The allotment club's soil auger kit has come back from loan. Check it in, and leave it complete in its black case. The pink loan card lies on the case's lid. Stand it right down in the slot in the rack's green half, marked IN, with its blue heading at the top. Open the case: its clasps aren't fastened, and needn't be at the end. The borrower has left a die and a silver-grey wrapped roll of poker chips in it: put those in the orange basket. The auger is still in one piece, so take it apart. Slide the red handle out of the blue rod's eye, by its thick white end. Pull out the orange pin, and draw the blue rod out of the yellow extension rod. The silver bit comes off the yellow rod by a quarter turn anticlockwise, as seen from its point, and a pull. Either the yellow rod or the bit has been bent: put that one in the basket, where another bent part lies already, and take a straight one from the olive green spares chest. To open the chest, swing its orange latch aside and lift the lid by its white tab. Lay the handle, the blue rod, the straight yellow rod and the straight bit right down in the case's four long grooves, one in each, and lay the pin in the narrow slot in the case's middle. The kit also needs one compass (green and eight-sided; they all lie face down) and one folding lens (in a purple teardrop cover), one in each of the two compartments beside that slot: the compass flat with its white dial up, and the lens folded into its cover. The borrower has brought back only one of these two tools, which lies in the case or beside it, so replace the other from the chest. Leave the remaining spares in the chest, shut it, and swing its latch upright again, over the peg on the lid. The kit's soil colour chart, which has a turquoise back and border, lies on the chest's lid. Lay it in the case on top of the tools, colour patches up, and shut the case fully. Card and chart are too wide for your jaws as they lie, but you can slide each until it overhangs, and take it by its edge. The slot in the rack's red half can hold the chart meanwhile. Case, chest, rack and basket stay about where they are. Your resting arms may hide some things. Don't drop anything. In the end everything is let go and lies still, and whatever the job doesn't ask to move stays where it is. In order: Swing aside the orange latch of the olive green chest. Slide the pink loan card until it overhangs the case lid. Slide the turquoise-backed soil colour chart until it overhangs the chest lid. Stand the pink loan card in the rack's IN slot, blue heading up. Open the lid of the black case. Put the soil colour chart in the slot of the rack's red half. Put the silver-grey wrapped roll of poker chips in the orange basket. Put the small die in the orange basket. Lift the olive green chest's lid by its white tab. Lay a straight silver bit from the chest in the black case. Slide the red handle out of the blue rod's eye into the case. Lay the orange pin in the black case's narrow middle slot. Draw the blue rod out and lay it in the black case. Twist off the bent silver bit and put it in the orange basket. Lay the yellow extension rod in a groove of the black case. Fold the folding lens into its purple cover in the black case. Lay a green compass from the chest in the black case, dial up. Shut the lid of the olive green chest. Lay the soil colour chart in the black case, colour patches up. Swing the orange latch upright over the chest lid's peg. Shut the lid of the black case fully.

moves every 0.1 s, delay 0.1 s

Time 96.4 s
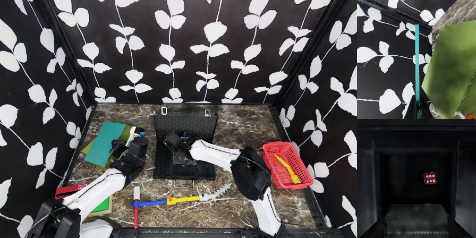C550 R506711363501594535600500498065 L428668362433527569546588510004

R502478498499500499490 L475494472506481478497
R504467496498500498490 L475494472507480479497
R512455496498503499490 L477494475507480481497
R519446497499506501490 L479493477507481483497
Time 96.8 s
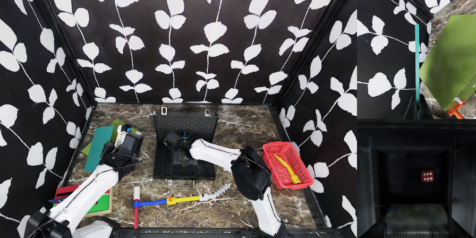C550 R507709362503594533600498498065 L422666355431541560563575521004

R521445498500508503490 L483493481507484486497
R529441500502512505490 L484493482507484488497
R536439502504516507490 L485492484507485489497
R541441502504518507490 L484491486507484490497
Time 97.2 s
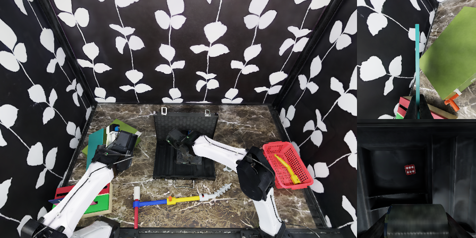C550 R513704361507595529599495491065 L418665350431551552571563532004

R534453499503514506490 L487491489506487493497
R536461496501514504490 L487491489506487494497
R539465493500515504490 L487491489507487493497
R545464492500517504490 L485490488507485492497
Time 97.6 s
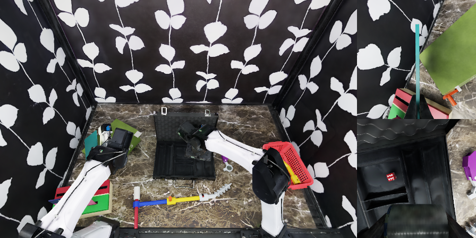C550 R524696361509595529597498477065 L416665347432557546573554541004

R536463494502514505490 L488490491507487495497
R537463494503515505490 L488491491506487495497
R538466493502515505490 L488493490506486494497
R545468493501517505490 L485492488506484493497
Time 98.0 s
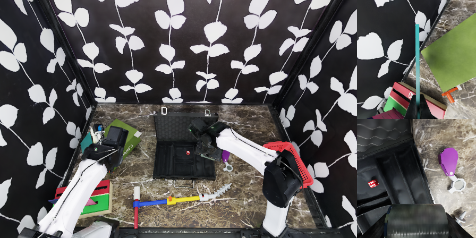C550 R535692360511596526593499463065 L413664344433562541573546551004

R536470495502514504490 L488492491505487496497
R537471493502513504490 L488493491505487496497
R538473492502513504490 L488494491504486495497
R544473491501515504490 L486493490505483494497
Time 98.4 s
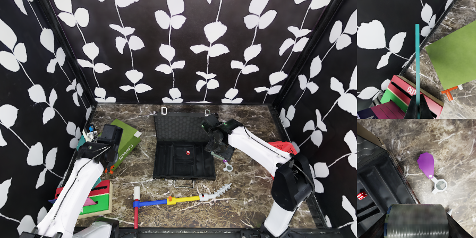C550 R546689359513596523586500449065 L411663341435567536571537560004

R535473494502513503490 L488493493504487497497
R534474493502512503490 L489496492503487496497
R536477491502513503490 L488498491503486496497
R544478490501515504490 L486496490503483494497
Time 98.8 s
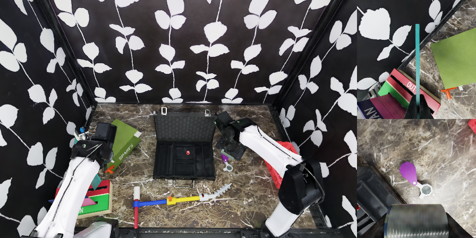C550 R559688359515597520578501437065 L408662338437572530566528570004

R536477492502512503490 L489496493503487497497
R534477492502512503490 L489497493502487497497
R535479491502512503490 L489499492502486496497
R542480490502515503490 L486497491503484495497
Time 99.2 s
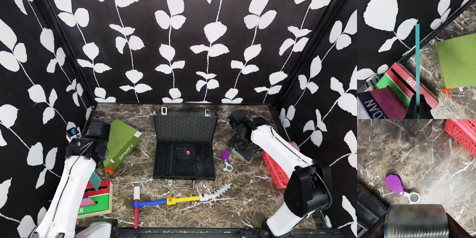C550 R570687358516597516568501427065 L406661336440576525559522578004

R534479490502512502490 L489497494502487497497
R532479490502511502490 L489498493502487497497
R534481490502511503490 L489500492502486496497
R542482490502513503490 L486500491502483495497
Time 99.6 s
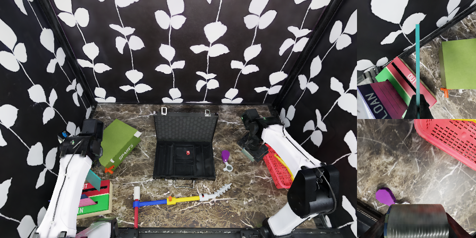C550 R582687358517598513557501418065 L404661333443580520551515585004

R534482490502510502490 L489499493501487497497
R531483492503509501490 L490500494501487497497
R531485493503510502490 L490501493501486497497
R539487494503513502490 L487501491501483496497
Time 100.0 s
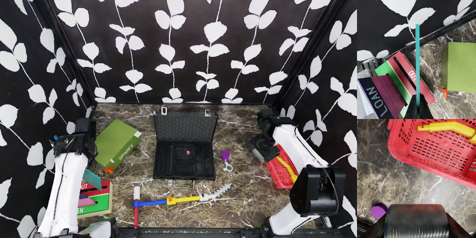C550 R593687356517598510546501411065 L403661332446583516543510590004

R533486496504511501490 L489500493501486498497
R531490497503510501490 L489501493500486498497
R532495498503510501490 L490502492500486497497
R538499499503512501490 L487502491500484496497
